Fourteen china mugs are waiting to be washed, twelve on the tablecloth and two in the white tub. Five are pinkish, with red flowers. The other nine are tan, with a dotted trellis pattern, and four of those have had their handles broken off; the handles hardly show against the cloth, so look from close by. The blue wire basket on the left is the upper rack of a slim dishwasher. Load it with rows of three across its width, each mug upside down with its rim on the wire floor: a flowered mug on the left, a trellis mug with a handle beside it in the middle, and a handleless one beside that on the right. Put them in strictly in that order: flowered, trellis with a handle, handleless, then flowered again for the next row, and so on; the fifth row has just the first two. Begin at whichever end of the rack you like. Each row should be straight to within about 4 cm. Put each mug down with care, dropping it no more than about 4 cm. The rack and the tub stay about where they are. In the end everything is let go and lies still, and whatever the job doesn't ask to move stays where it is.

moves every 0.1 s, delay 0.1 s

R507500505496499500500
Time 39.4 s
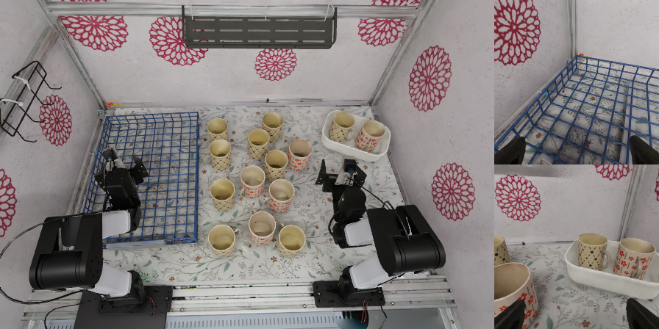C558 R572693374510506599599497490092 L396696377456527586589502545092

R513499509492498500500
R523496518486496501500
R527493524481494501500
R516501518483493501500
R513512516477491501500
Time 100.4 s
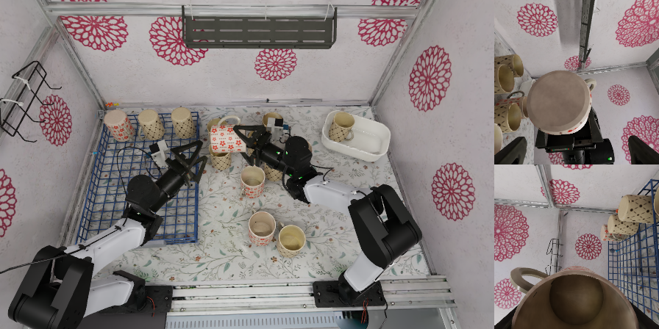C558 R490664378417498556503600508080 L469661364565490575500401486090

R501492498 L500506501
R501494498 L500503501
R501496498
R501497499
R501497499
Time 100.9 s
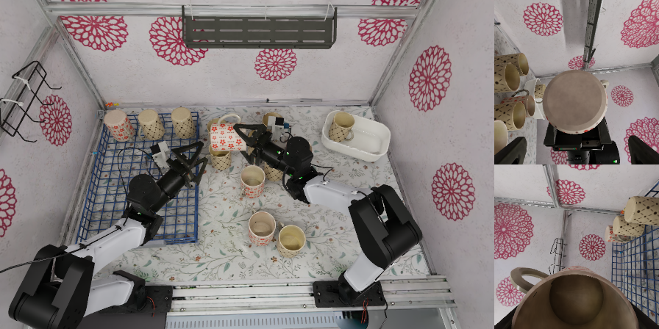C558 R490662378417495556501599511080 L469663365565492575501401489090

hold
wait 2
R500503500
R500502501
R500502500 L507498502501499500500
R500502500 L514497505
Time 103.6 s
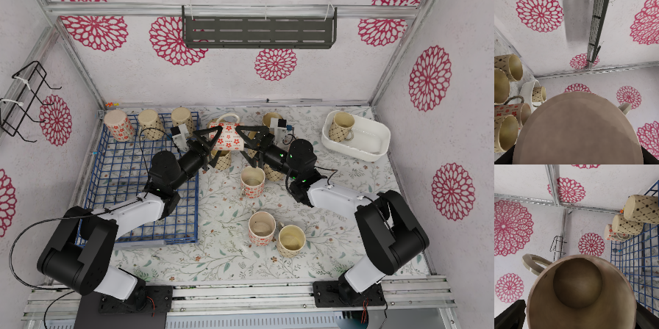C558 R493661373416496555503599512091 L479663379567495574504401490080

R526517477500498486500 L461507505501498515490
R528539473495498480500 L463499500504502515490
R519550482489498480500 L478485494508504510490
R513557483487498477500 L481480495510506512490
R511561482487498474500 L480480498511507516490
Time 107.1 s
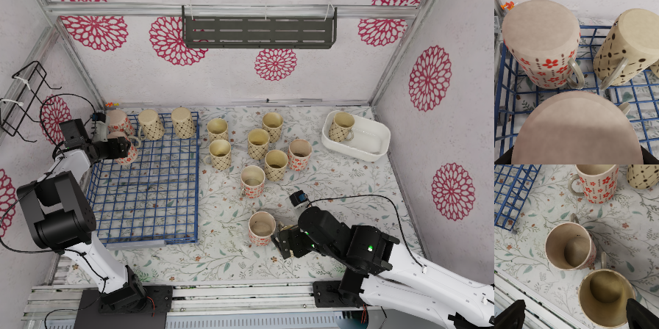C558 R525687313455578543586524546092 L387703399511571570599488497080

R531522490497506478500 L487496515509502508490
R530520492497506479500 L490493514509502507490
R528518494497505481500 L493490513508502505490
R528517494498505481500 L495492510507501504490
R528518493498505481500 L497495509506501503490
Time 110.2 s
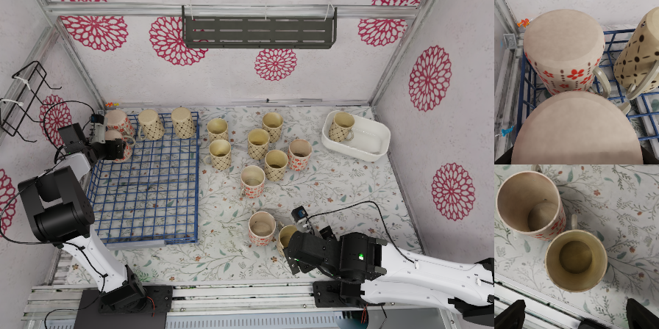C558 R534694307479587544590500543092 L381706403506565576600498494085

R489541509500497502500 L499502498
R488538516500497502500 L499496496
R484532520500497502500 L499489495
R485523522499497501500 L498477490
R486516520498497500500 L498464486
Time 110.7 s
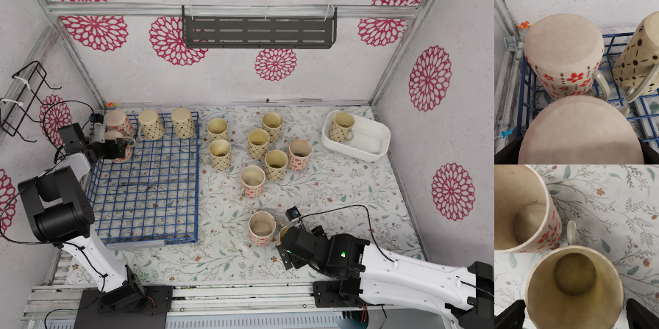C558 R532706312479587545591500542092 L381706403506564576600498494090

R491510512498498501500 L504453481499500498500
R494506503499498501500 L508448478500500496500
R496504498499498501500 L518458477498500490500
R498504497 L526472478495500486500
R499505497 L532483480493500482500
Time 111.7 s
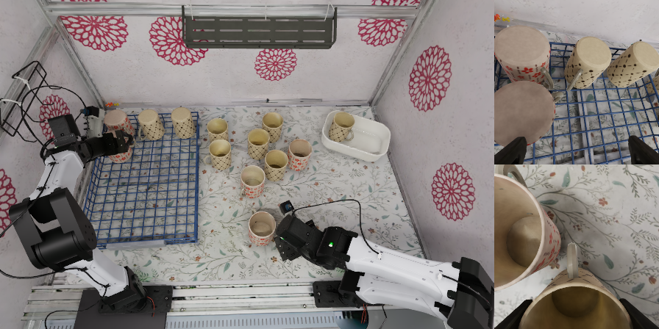C558 R530710318480587544591499542077 L397687393524564573595470494090

R512472491498499503460 L537490479493501481500
R513458493499500506490 L533492481493500483500
R509445497502501510490 L530493482494500485500
R505451500503501509490 L523493485495500489500
R501454504502500511490 L523493486495501489500
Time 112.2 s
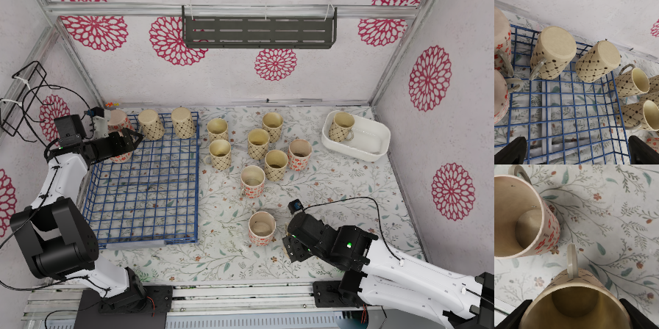C558 R534701315476588542590504543077 L408683388537561570587451496090

R499456508500500512490 L523492486496501489500
R495449513501500516490 L526492485495501488500
R491452511503498516490 L522492486496501491500
R483455515504497519490 L523490486496501490500
R478458520503497521490 L525490485496501488500
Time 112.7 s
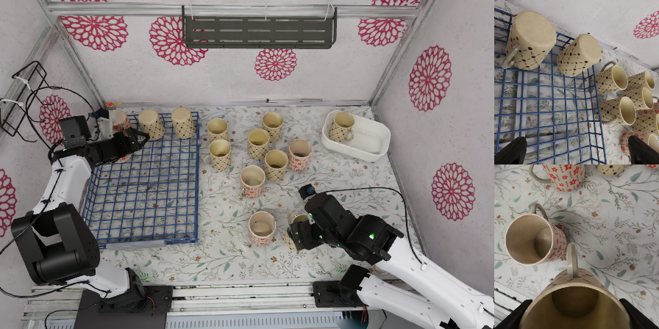C558 R535688318468585541590515540077 L415680386545558568581441497090

R475459524503497522490 L526491484495501488500
R469452531506497525490 L529489484496501487500
R464449534508497528490 L530487485496501486500
R466451530508497526490 L527488486497501487500
R465448533509497528490 L527486487497501486500
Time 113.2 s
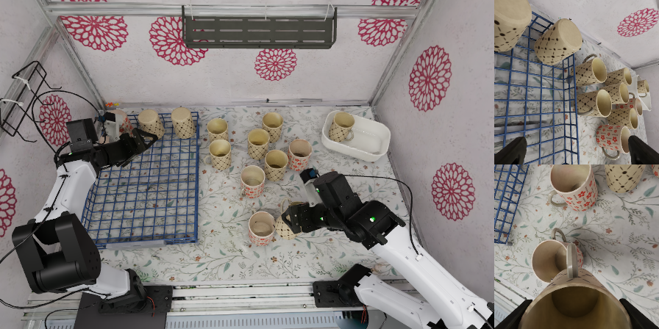C558 R530682326454580538587533536077 L425678382554554564571429500090

R464445536509497530490 L528486487497500486500
R468449532509498528490 L525487488498500488500
R466447534509498529490 L527485488498500487500
R465444535510498531490 L528483488498500486500
R469447531509498528490 L523486490498500488500
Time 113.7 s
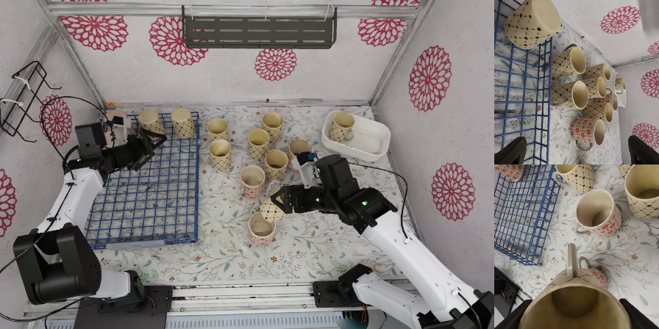C558 R521676336438569538578552534077 L434675378563547562558419503090

R468446535510499530490 L525485489498501487500
R466444536511498532490 L527484489498500485500
R471448530511498528490 L523487490498500488500
R471451532510498530490 L525485489498500487500
R470453534510498532490 L526481490499500486500
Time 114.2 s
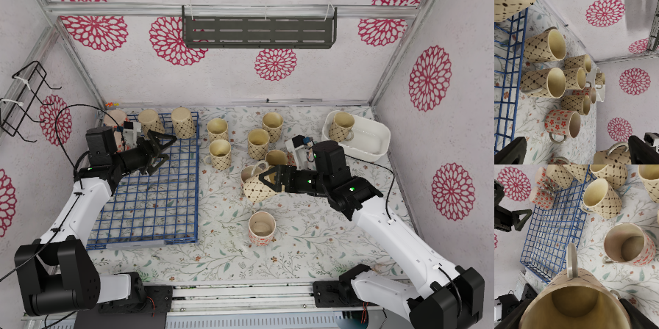C558 R512670348424551540564570532077 L444672374570539560544410507090

R476459527509498527490 L521486491499500489500
R475460529509498528490 L524484491499500487500
R474456531510498531490 L526482491499499485500
R470455538512499535490 L532481488498499483500
R470457538512499535490 L531479488498499483500
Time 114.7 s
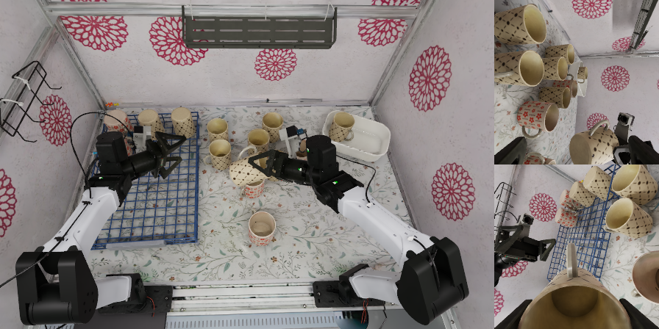C558 R504669359415532541545585528077 L455669370577529557528405510090

R478455527513499529490 L520480495500497487500
R482450521514499528490 L514481498500496488500
R484447515516498526490 L512484499500495490500
R484452514515498525490 L513486497500496491500
R486458511513498521490 L511487497501496492500
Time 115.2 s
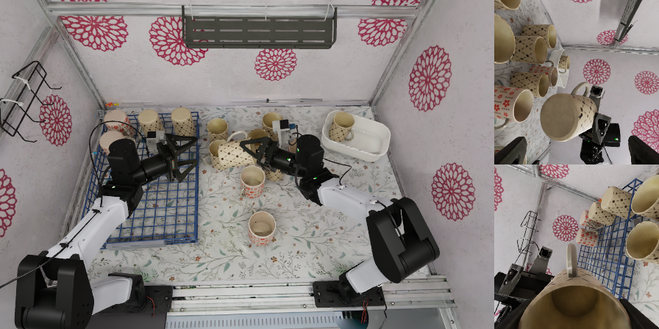C558 R496670371411511545525593526077 L464665366582518555512402514090

R490457507513498518490 L506488500502495494500
R492454506514499517490 L504489501502495495500
R493453506515499516490 L503490501502496496500
R493456506514499515490 L504491500502496496500
R493458507514500515490 L504492499502496496500
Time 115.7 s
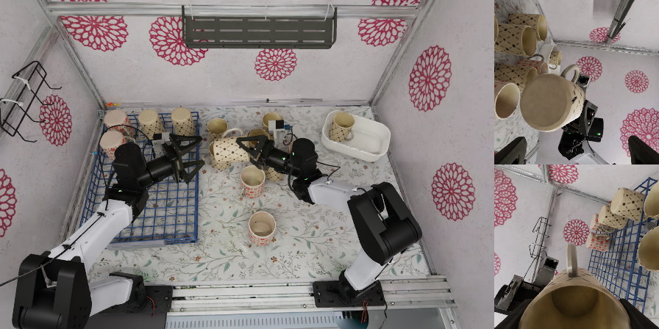C558 R493671375411501545514596525077 L468662365583513555505401516090

R494457508514500515490 L504492499501496497500
R494456507514500514490 L503492500502496497500
R496455505514500513490 L500492501502496498500
R498454502514501511490 L499493501502496499500
R499454501514501510490 L497495501502496500500
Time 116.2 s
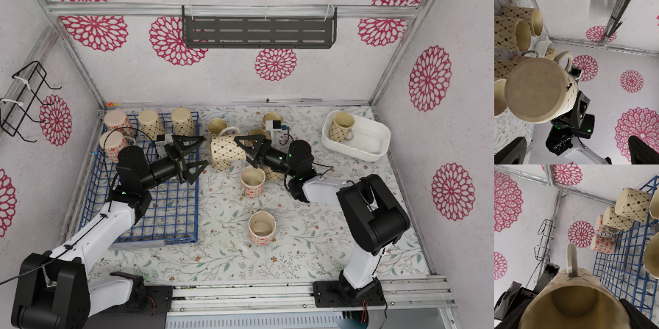C558 R491672377410496544508597525077 L470661364583510555501401517090

R499456501513501509490 L498495501502497500500
R500457501513501509490 L498496501502497500500
R500457501513501509490 L498496501502497500500
R500460501512501508490 L498497501502497500500
R501469499510501507490 L499498501
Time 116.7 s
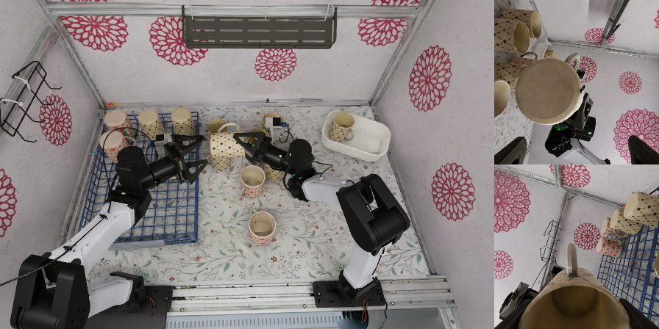C558 R490667377411491544505596529077 L470661364582509556500401516090

R502479498507500504490
R502488498504500503490
R501493498
R501495499
R501497499
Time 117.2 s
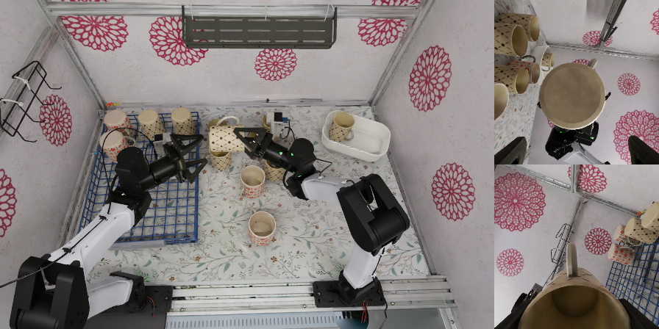C558 R490662377411484543500594535077 L470660365581509558500401515090

hold
hold
L506500502
L513500505501499500500
L520500508
L523501513
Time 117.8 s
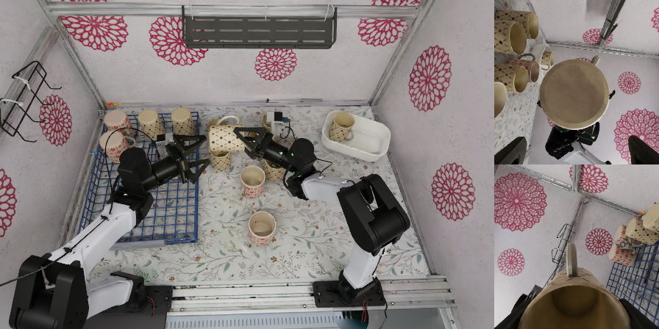C558 R490661377411483543500593536077 L473660364582508557500401514090

L521499521
R500503501 L520494527502498499500
R500503501 L514492530502499499500
R500503501 L509493530
R500503501 L504494525
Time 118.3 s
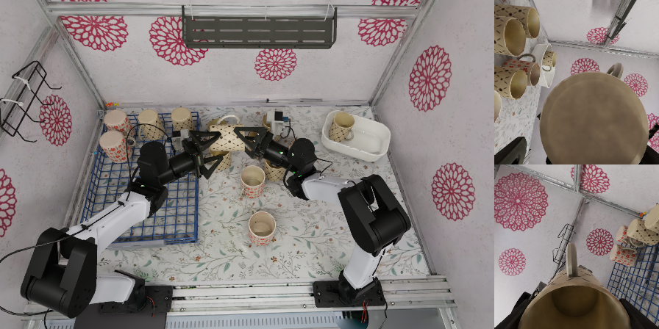C558 R490660377412483543499593536077 L481663370582510557501401516090

R500503500 L502496521
R500503500 L500495514
R500502500 L499495511
R500502500 L498494508
L498494508
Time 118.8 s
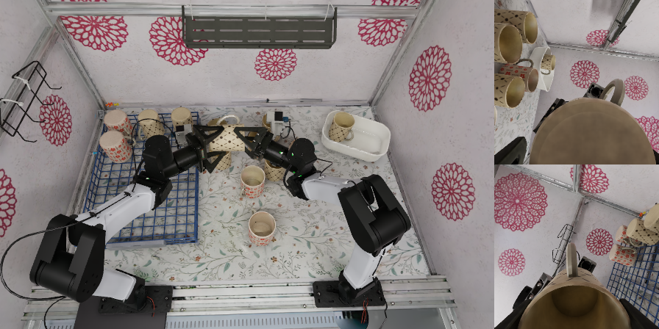C558 R490661377412483543500593536077 L482664375582510557501401516090

R500502500 L498495508501499500460
R500502500 L498495508501499500460
L498500506499499500460
L498500505499499500460
R508505497501500496516 L486503506500500504460
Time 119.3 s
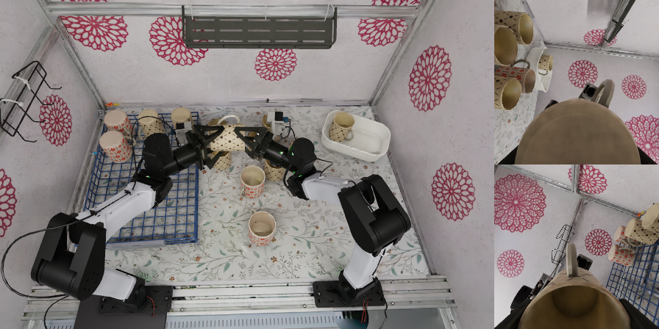C558 R491661378412484544500594535077 L483662376582509556501401514074

R517509495501500492515 L474506508500500509490
R525515494500500486514 L461511510501500515490
R530523495498501481500 L454513511502499520490
R527524496498501481500 L457516509502498520490
R515540500493500476500 L467510503505503522490
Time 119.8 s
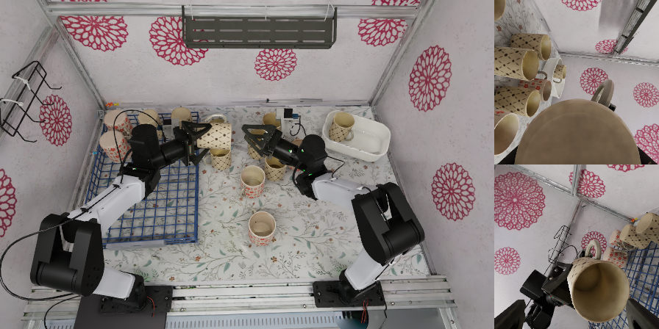C558 R498656377412486546508591542091 L470667381578521559513403519074

R506559506487500472500 L478502500508508523490
R502565511485500468500 L479500502509511525490
R504559511486500468500 L474503504509510526490
R506555510487501468500 L471509504507510527490
R509557509487502467500 L471512503506509528490
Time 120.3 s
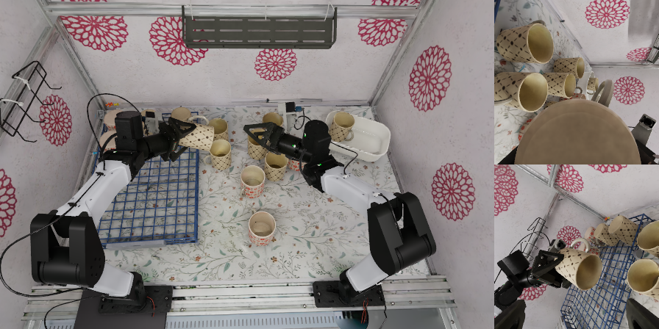C558 R500661380412509547531585542091 L456672385570543558541410517074

R511559509486503467500 L471512504506509529490
R512561509485503466500 L471511505507509529490
R512565509484503466500 L469510507507508529490
R513571508483503465500 L468510508507508529490
R513575505482503465500 L467509509506507529490
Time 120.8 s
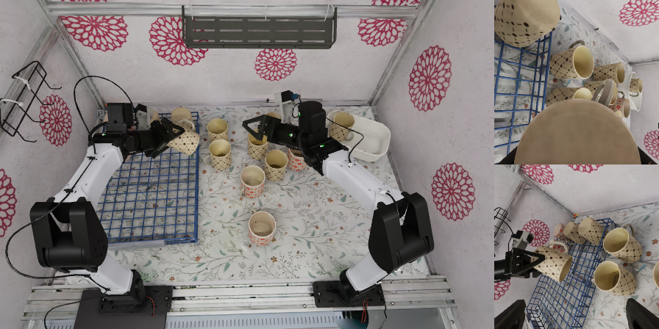C558 R503663386422533553558571540091 L443680389555563555570429512074

R512574502482502465500 L467508510506507529490
R511570501483502465500 L466507510506507529490
R513567501484502465500 L465507511506507529490
R514565500484502465500 L464506512506506529490
R516565499483502465500 L464506514507506529490
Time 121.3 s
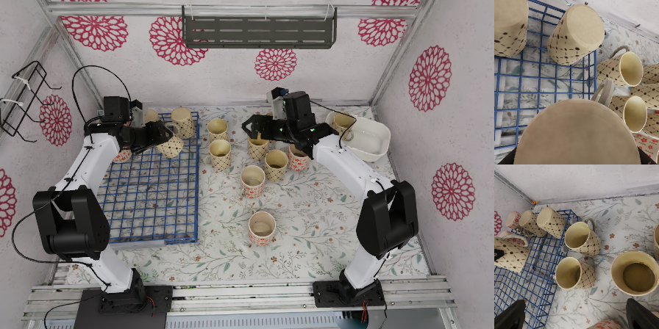C558 R505672392440558556580550534091 L430687393533578553590457507074

R516563497483502468500 L466511516506506526490
R516561494484502470500 L469516519506505523490
R516558491484502473500 L471518522507505520490
R515553490485501477500 L477511522508504517490
R514551491485501478500 L481508520509504514490
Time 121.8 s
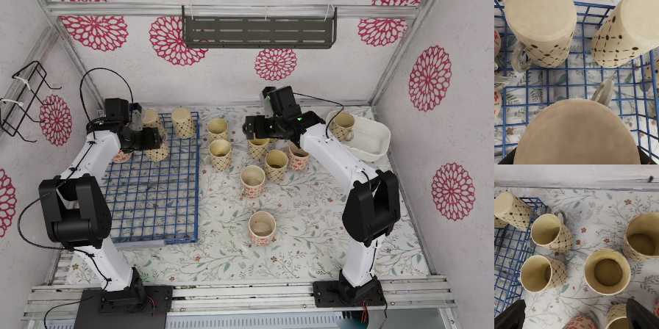C558 R507678396460572556591529529091 L417697397513585551599483502074

R513549491485500479500 L486507518508503511490
R511548491485500480500 L489508515507503509490
R511548489485500482500 L490509512506502507490
R511548487485500483500 L492507510505502506490
R511546487486500484500 L493504509505502505490
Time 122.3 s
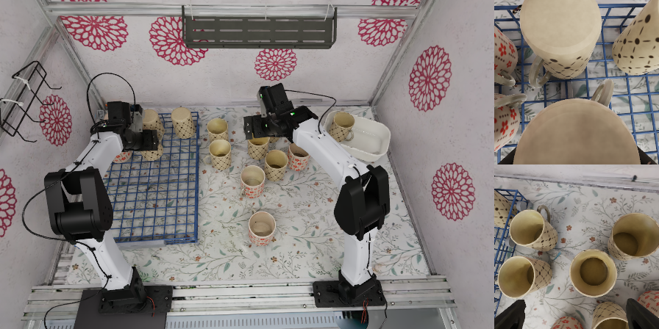C558 R508681399471578556595517527091 L412703401505584554600494500074

R509544487486499486500 L495500509505502505490
R509544488486499486500 L497500508505502503490
R509544489486499485500 L499502507505501502490
R509545489486500483500 L499504506505501502490
R509545488486500484500 L500504505504501502490
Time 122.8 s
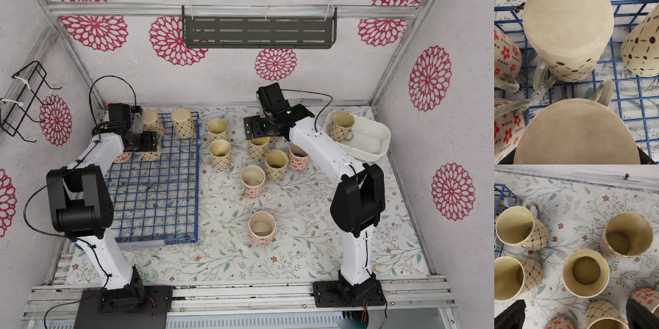C558 R509682400477580556596510525091 L411706402503584554600497499074

R509544486486499486500 L500500505504501501490
R509542485486499488500 L500496506504501501490
R509541485486499489500 L500494505505501501490
R508540486486499490500 L501494505504501501490
R507540486486499490500 L501494505504502501490
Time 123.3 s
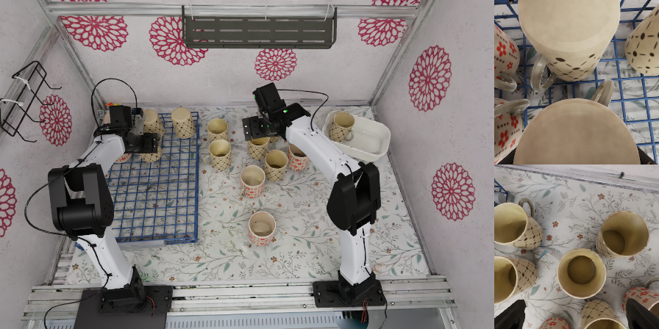C558 R509684400481581555597505525091 L410708402502584554600498499074

R507537486487499491500 L501495504504501501490
R506526486490499494500 L501495503503501501490
R505511489494499497500 L501496501
R504503493 L501495501
R502501496 L501495501
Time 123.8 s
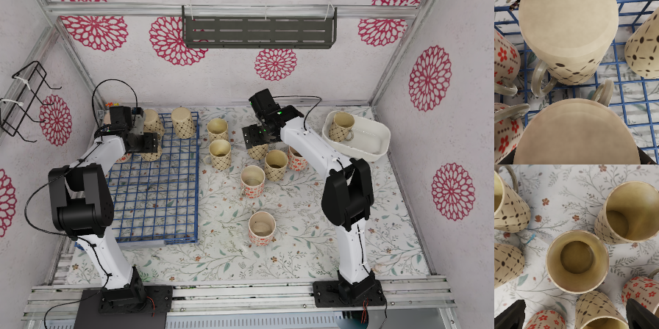C558 R511693397488588546597500525091 L410708403502583556600499498074

R502500497 L501495500
R501500498 L501496500
L501496500
R500498500 L501496500
R499496501 L501496500
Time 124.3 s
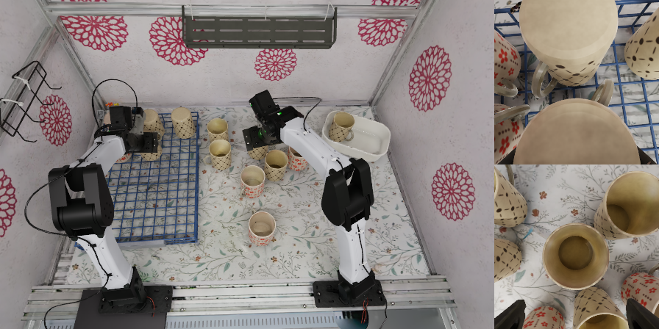C558 R512695396489589544597500526091 L410708404502582557600499498074

R499495501 L501496500
R499495501 L500496500
R499496501 L500496500
R500495501 L500496500
R500496501 L500497500
R500496501 L500498500
R500496501
R500496501
